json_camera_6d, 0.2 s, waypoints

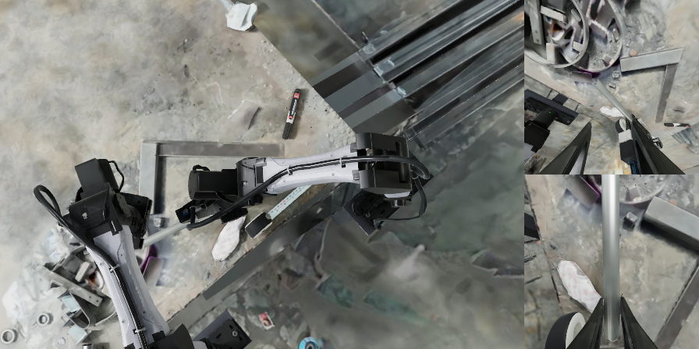R -108 79 1136, -37 33 87, -43 -89 15, 20. L -251 101 1009, 4 16 99, 18 -97 15, 51. Camera 1210, 0 -17 -99
{"right": {"position": [-0.108, 0.079, 1.136], "rotation": [-0.820, 0.319, -0.475, -0.433, -0.888, 0.153], "gripper": 0.020}, "left": {"position": [-0.251, 0.101, 1.009], "rotation": [-0.984, -0.170, 0.063, 0.177, -0.973, 0.148], "gripper": 0.051}}

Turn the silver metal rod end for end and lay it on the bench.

{"right": {"position": [-0.103, 0.065, 1.115], "rotation": [-0.868, 0.098, -0.487, -0.197, -0.968, 0.157], "gripper": 0.000}, "left": {"position": [-0.230, 0.072, 1.042], "rotation": [-0.989, 0.024, 0.147, -0.003, -0.990, 0.143], "gripper": 0.050}}
